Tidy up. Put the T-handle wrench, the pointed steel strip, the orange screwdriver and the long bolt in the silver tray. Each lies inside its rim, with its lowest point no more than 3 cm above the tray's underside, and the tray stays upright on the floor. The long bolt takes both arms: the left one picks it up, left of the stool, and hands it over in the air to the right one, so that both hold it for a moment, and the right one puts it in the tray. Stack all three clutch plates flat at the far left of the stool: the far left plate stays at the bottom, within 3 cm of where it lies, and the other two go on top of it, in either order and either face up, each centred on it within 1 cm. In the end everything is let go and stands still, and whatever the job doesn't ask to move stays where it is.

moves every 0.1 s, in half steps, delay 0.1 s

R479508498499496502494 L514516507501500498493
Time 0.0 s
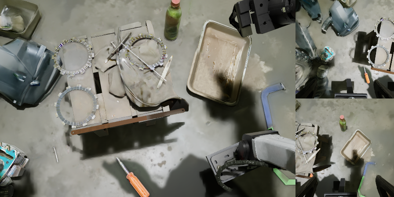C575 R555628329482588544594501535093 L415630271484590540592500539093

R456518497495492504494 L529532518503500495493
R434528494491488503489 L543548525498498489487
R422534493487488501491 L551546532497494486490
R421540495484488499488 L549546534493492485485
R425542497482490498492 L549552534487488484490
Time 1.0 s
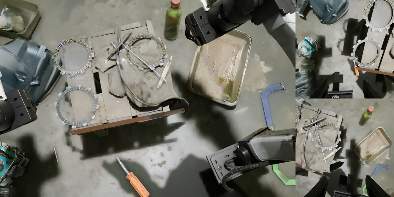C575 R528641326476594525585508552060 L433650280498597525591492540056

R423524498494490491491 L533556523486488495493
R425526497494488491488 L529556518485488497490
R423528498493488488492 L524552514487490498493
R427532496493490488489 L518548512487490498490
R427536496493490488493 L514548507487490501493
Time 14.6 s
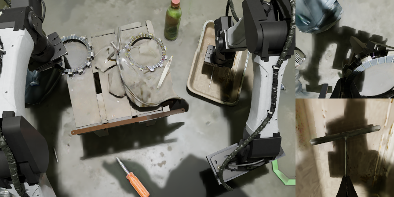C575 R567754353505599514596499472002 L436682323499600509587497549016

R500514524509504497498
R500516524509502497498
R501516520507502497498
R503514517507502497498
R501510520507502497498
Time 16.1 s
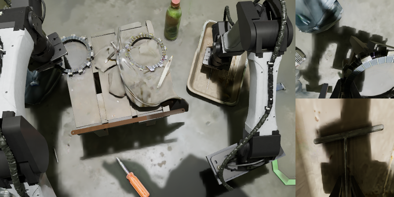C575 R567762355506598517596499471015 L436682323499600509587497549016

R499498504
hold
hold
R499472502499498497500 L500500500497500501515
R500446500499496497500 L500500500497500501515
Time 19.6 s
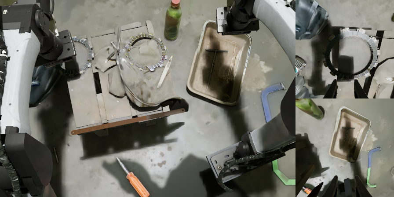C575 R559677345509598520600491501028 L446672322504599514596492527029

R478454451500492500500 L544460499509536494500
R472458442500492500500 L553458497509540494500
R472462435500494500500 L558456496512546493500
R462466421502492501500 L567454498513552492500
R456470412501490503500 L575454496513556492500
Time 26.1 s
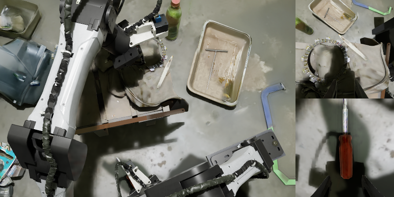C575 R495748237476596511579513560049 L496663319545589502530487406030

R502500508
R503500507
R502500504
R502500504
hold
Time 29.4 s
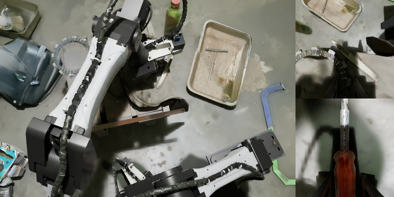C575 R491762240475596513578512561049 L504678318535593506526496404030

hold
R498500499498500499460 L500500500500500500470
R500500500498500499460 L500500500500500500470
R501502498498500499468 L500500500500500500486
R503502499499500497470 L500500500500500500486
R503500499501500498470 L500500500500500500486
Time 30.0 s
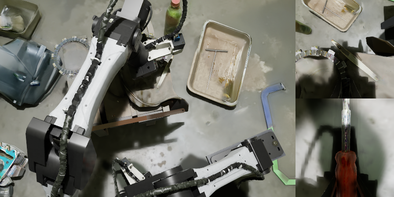C575 R490762240475596512578513561030 L504678318535593506526496404015

R502500501501500498470
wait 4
R507476497 L500492500503500499490
R513452495 L500484500
R522424493 L500474500507500497490
R515400489 L501468503508500498490
R504390481497500508490 L502466501509500497490
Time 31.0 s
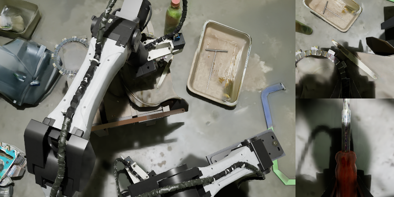C575 R495758241479597513578508562030 L504676318535593507526497404015

R499418484497502508490 L502476501507500497490
R507422493 L502476501507500497490
R518422498500506500490 L502474501507500497490
R524406500500506500490 L502470501507500497490
R512418496498506503490 L502474501507500497490
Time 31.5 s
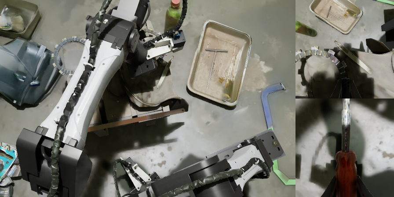C575 R496742239477597512578511561030 L504670318537592511527501404015

R516400499497510505490 L491452503503494495490
R524384504496514502490 L481432504499486494490
R530376509497514501490 L465432505499482494490
R523382509497514501490 L455444506499482494490
R528400512497514498490 L443468502495480494490
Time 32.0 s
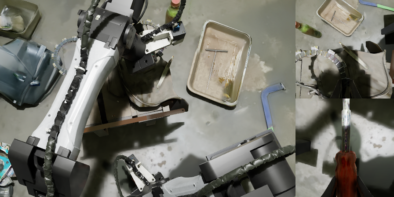C575 R497723239474596511581515557030 L503662318538591515530504405015

R528432512499512494490 L454482503495486494490
R520426509498512496490 L459488503496488495490
R513416506497512501490 L460492499499490494490
R508398506495512504490 L452494499499488494490
R504412505497510505490 L460494502500490493490
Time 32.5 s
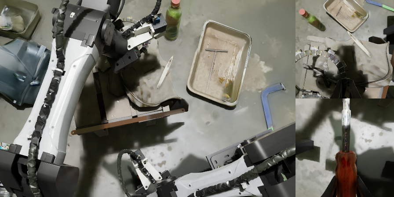C575 R502707240477597511584514552030 L492658318536591518540502408015

R509414508495512504490 L462492510503490492490
R514416512497512501490 L460496512503492492490
R517402514496514502490 L454498510503490492490
R510414510495512504490 L463496511503492492490
R513414516495512504490 L463494511505492493490
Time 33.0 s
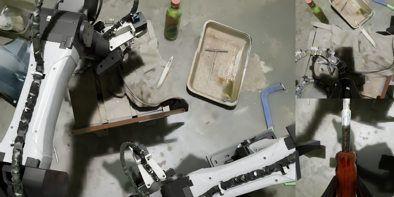C575 R503693241477597511587515547030 L484658318536591520547501412015

R522418525497514501490 L463492511506494492490
R523406530497514501490 L454494510506492492490
R517420524498512503490 L462494510505494493490
R522426535498512503490 L456500511506492495490
R530434548499514502490 L450504512507490493490
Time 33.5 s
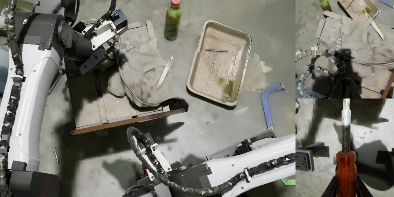C575 R504678245477597510590517541030 L474658318535591523554501416015

R528440548501514503490 L453506512505492493490
R528442555502512504490 L447514514507488493490
R527450562502510504490 L447524517508486491490
R531460575504508501490 L453540512505484489490
R532466580506508502490 L459542518505482489490
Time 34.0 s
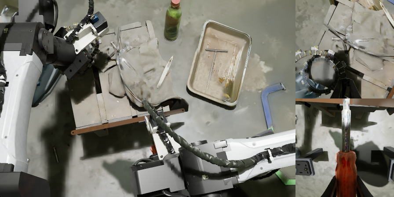C575 R510670257481597513594515530030 L463662318534590527562500422015

R532472578506504502490 L475542522505484489490
R532478578506504502490 L485540521508486488490
R536484578507502500490 L493536522508488488490
R540488576507502497490 L494532520508490488490
R544492574508502496490 L496524524507492490490
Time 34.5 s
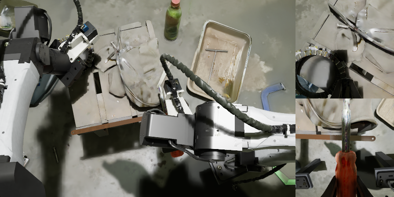C575 R515667273484597518597513521030 L459673317534590528569496428015

R545494572506500495490 L497522522507492490490
R546494571506500495490 L499522519506494492490
R547494569506500495490 L498526513503494492490
R547494566506500495490 L498520513503496492490
R548494564506500495490 L498516513505496493490
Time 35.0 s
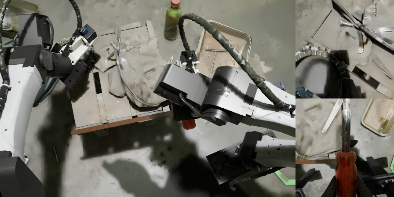C575 R524667289491597522599507513030 L458678318535589531572496431015

R551492564506500495490 L498512513505498493490
R551492564506500495490 L498510511502498494490
R551494564506500495490 L498504511502500494490
R550494566505500493490 L497504508
R550492566505500493490 L497504508
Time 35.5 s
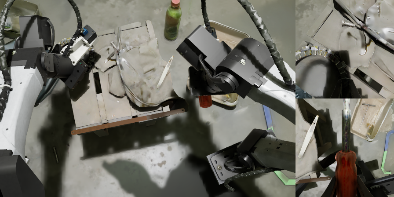C575 R538667304500597523600499505030 L458679319535588532573496432015

R548488567505500496490 L497504508
R547482569508500498490 L499506509
R548480572510500500490 L500506507
R548484572510500500490 L501506506
R551488571510500500490 L501508506
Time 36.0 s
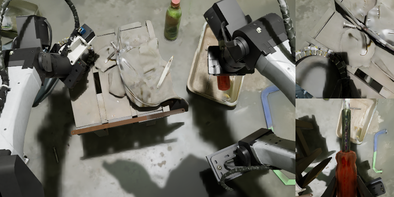C575 R551668316508598520600493497030 L458679319537587533573495432015

R551496571510502500490 L499508504
R550500573510502500490 L499504504
R547508573512504501490
R547512573513506502490
R543522571513506502490
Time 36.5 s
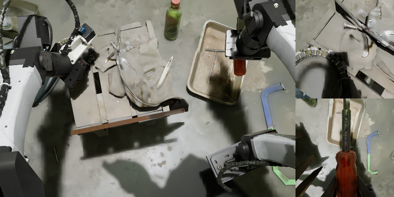C575 R564672326512598517599490490030 L458679320537587533573495432015

R542530570513506502490
R536542564513508502490
R533552559513508502490
R528564548512510503490
R523570545514510505490
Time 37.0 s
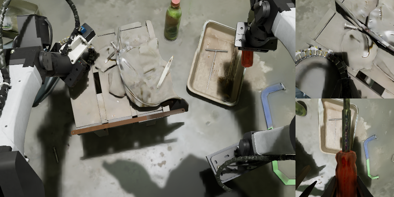C575 R573682335513598516598489482030 L458679320537587533573495432015

R518572541514510505490
R513572541517510504490
R509572540517510504490
R506574538518510505490
R502574536518512505490
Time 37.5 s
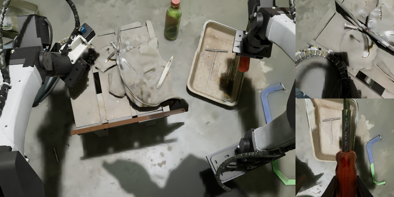C575 R577700338513598514597490477030 L458679320537587533573495432015

R502574533518514505490
R500574532518514505490
R500576532518514505490
R498576530518514505490
R498576530518514505490
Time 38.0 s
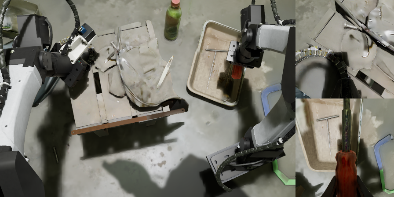C575 R578716338513598514596492472030 L458679320537587533573495432015

R498574530520514506490
R498574530520514506490
R498574530518514505490
R498574530518514505490
R498574530518512505490
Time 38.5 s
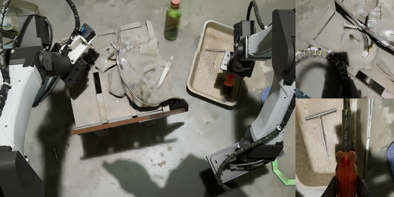C575 R578736338512598515593494465030 L458679320537587533573495432015

R498574530517510504490
R500544532518508502490
R500536536518506502490
R501530542519506501490
R500538539516504501490
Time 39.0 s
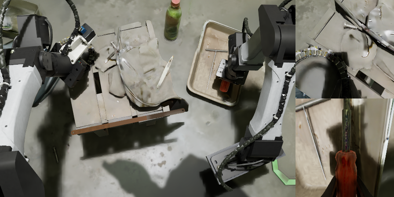C575 R578750338511598516592496461030 L458679320537587533573495432015

R499528526513504502490
R500520522511504502490
R500514524512504501490
R500516524511504502490
R498516521511504502490
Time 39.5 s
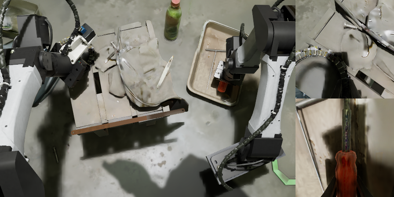C575 R578757339511598517592496461030 L458679320537587533573495432015

R499514519509504501490
R499512519509504501490
R498512521509502501490
R499512519509502501490
R499506516509502501514
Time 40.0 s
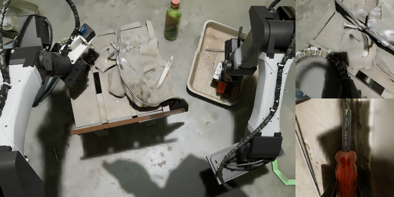C575 R578761340511598518592497461030 L458679320537587533573495432015

R498504513506502502513
R499502509506502502512
R499500509
R500500507
R499500504
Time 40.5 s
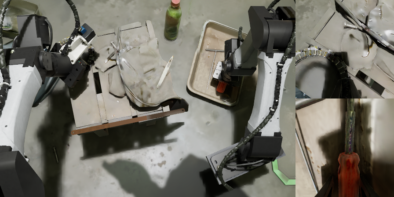C575 R578762341511597520592498460042 L458680320537587533573495432015

hold
hold
hold
R499502494
R499502494
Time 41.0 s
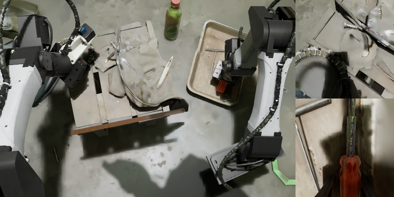C575 R578762342511597522592499460042 L458680320537587533573495432015

hold
hold
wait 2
R500474500 L500500500500500500516
R500450500498500499500 L500500500500500500516
R499420504 L500500500500500500514
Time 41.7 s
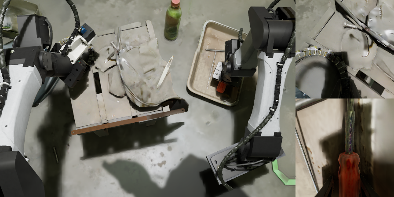C575 R577762340511597521591499460042 L458680320537587533573495432023

R501396520501500498500
R501386523 L499498504
R502420511 L499498504
R502428494494502498500 L501498503
R501426484489502498500 L501498503
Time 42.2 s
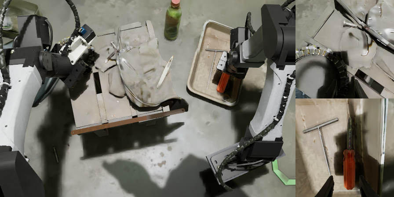C575 R578745344511597523591500459042 L458680319537587532573494432030

R502408487489502498500 L499498504
R503416499 L501498503
R503416499 L499494504
R502414497493500495500 L501488503504500501500
R502400497493500495500 L501484503
